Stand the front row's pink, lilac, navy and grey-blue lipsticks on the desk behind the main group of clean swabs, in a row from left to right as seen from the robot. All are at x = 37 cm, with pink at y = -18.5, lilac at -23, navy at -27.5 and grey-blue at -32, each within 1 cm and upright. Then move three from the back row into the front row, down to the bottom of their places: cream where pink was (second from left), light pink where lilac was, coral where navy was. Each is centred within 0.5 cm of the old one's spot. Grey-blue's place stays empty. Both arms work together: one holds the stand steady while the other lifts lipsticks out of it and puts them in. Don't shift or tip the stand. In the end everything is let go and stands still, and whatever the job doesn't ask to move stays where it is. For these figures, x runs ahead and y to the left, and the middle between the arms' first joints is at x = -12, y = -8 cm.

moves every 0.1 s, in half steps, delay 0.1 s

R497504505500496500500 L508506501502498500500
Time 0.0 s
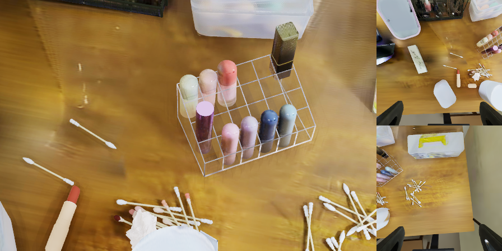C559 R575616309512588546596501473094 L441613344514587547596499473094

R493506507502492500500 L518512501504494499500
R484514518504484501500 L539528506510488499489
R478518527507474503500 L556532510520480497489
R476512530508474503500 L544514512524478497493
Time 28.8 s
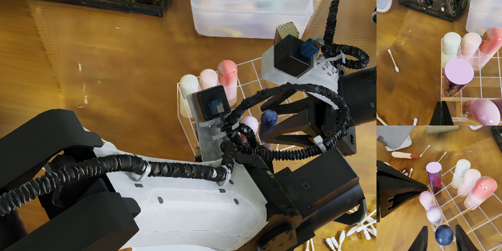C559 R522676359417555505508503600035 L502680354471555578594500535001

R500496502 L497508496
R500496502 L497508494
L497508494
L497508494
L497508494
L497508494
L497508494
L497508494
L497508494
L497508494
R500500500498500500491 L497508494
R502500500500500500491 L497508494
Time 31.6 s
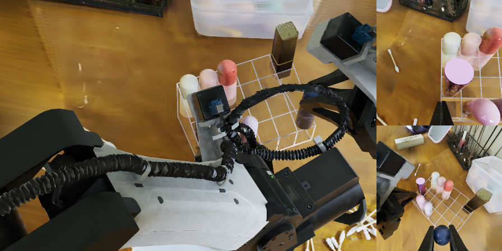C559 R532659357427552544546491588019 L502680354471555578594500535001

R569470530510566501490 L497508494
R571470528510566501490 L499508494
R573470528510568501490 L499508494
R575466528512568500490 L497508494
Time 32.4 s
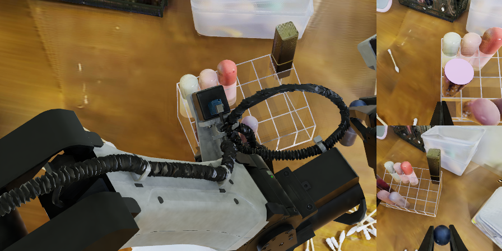C559 R547666358456556570585502552019 L502680354471555578594500535001

R584462522516572496490 L499508494
R584462520516572496490 L497508494
R583456518518572495490 L499508494
R582448521519572493490 L499508494
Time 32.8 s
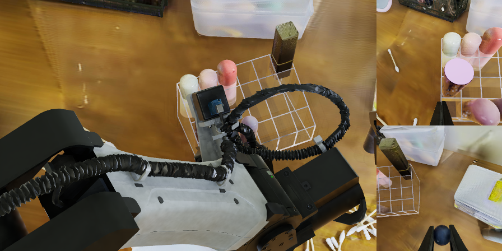C559 R556670358478560576597504525019 L502680354471555578594500535001

R572456524521568493490 L497508494
R563468527523566491490 L497508494
R553482529521558491490 L499508494
R544496528519550491490 L499508494
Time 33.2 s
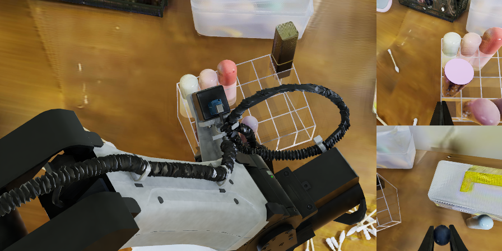C559 R563671360499561579600502500019 L502680354471555578594500535001

R540506523515542494490 L499508494
R535496519515534494490 L499508494
R531486520519530493490 L497508494
R527480520521526493490 L499508494
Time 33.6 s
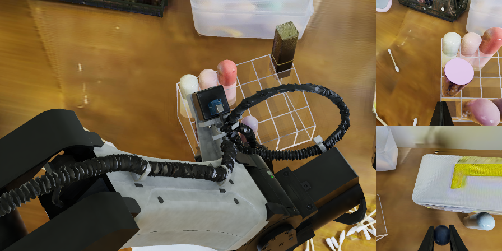C559 R565676362510562578599501487019 L502680354471555578594500535001

R525484519519524493490 L499508494
R524490515517522493490 L499508494
R522496511513518494490 L497508494
R522502509511516494490 L497508494
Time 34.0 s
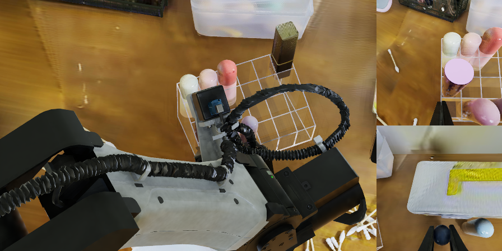C559 R566676364514559580598501482019 L502680354471555578594500535001

R519504505507516495490 L497508494
R518504501505516495490 L499508494
R518504497503514495490 L499508494
R518504495503514495490 L499508494
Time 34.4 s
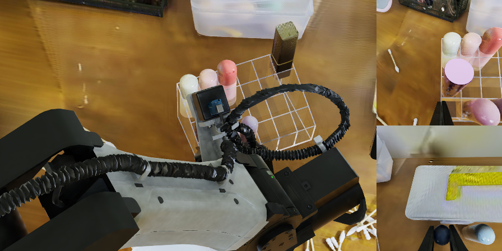C559 R567676366515556581598501481019 L502680354471555578594500535001

R518504495503514495490 L499508494
R518504495503514495490 L499508494
R515504494501512496490 L499508494
R513504492501510496490 L499508494
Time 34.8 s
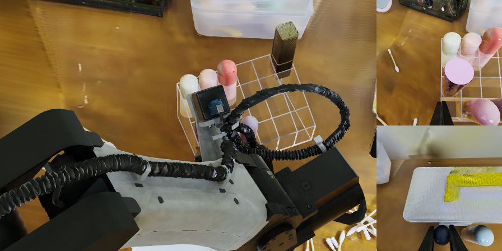C559 R567676366517555582598501479019 L502680354471555578594500535001

R511504492499508496490 L499508494
R507504495 L499508494
R505504495 L499508494
R501504496 L499508494
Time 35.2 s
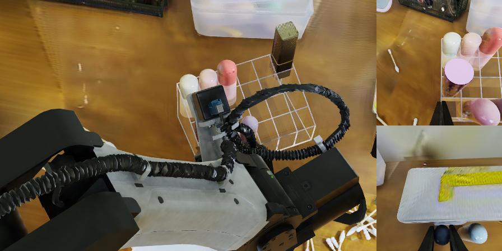C559 R569676366521554581597500475019 L502680354471555578594500535001

R499504496 L499508494
R497504496 L499508494
R497504496 L497508494
R497504496 L499508494
R498504498 L499508494
R498504498 L499508494
R498504498 L499508494
R498502498 L499508494
R498504498 L499508494
R498504498498498500514 L499508494
R498504498498498500511 L499508494
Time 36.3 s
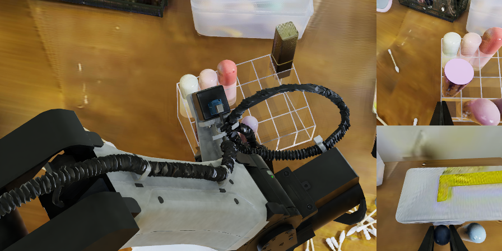C559 R569676365522554581597499475020 L502680354471555578594500535001

R498502498500498500508 L499508494
R499484510506498499500 L499508494
R500472516512498498500 L499508494
R501470518512498498500 L499508494
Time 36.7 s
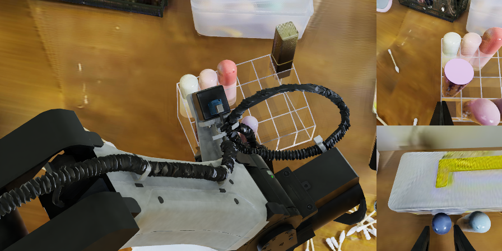C559 R569680363521559578597499475030 L502680354471555578594500535001

R500442514518498497500 L499508494
R499412510524498497500 L499508496
R496394501528498496500 L499508494
R495378491530498498500 L499508494
R488404488524492497500 L499508494
R483438492516486498500 L499508494
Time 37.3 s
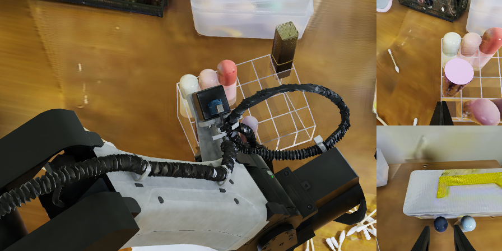C559 R569670362522552583597499475030 L502680354470555578594500535001

R469470494508472499500 L499508494
R459480496506460499500 L499508494
R450470501508450497500 L499508494
R448460503512444496500 L499508494
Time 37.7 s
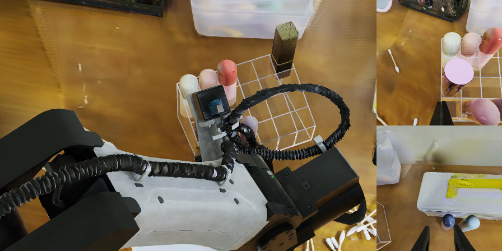C559 R564669361513551585599498486030 L502680354470555578594500535001

R446454506512442496500 L499508494
R444450506514438496500 L499508494
R442448506514438496500 L499508494
R441444509514436496500 L499508494
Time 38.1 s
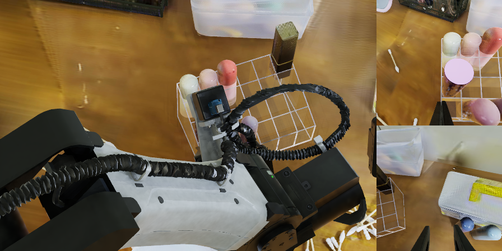C559 R558668362492551586599497511030 L502680354470555578594500535001

R441444509513436494500 L499508494
R440452507509436495500 L499508494
R442464502507436495500 L499508494
R443476498503436495500 L499508494
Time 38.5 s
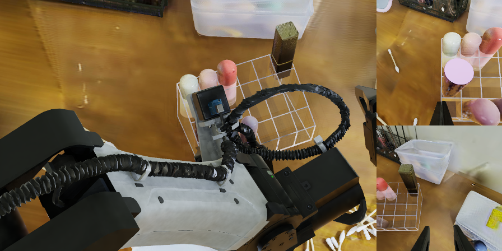C559 R550661364470547583592492538030 L502680354470555578594500535001

R442486492499436496505 L499508494
R442490490497436496505 L499508494
R442488488500438498500 L497508494
R441488486500438498500 L499508494
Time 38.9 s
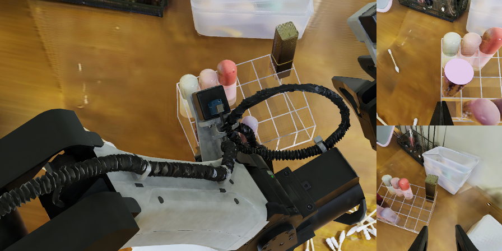C559 R543658366450547573577486562035 L502680354470555578594500535001

R439490483498436498500 L499508494
R439490481498436498500 L499508494
R434490477496436499500 L499508494
R429494470494436499500 L499508494
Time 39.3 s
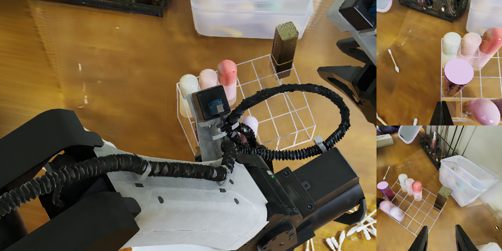C559 R538656369436549559557480579035 L502680354470555578594500535001

R428494466494436499500 L499508494
R432496463492436501500 L499508494
R434514447484438504500 L499508494
R434532433475442506500 L499508494
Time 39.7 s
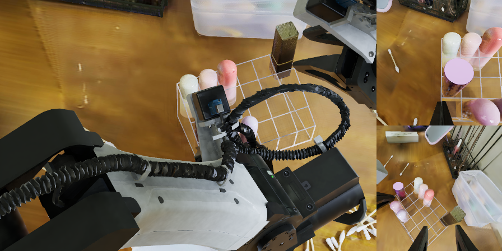C559 R530655370425553540530473591035 L502680354470555578594500535001

R447530429473456510500 L499508494
R456530432471468512500 L499508494
R463522439472478514500 L499508494
R467516450474484516500 L499508494
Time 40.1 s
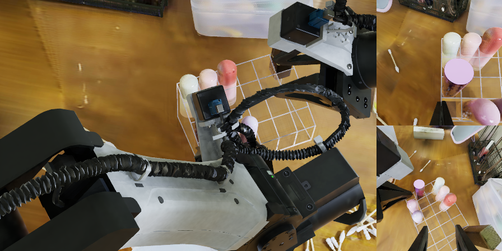C559 R524662365421558520510480597035 L502680354470555578594500535001

R468514458476486516500 L499508494
R471510464478490515500 L499508494
R473502469480492515500 L499508494
R474498473482496515500 L499508496
